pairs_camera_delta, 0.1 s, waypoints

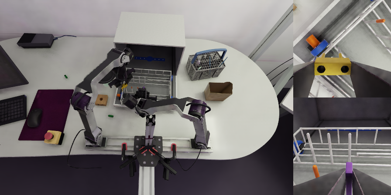R -17 -52 927, 9 -63 77, 100 9 -4, 7. L -134 -72 896, 0 48 88, 77 -55 31, 42. Camera 920, 1 -48 -88

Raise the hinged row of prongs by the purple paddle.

R: position x=+0 y=+0 z=+0 rotation rx=-0.2 ry=-0.4 rz=+0.2 grip=-2 | L: position x=-3 y=+5 z=-1 rotation rx=-0.5 ry=-0.3 rz=+0.7 grip=-42
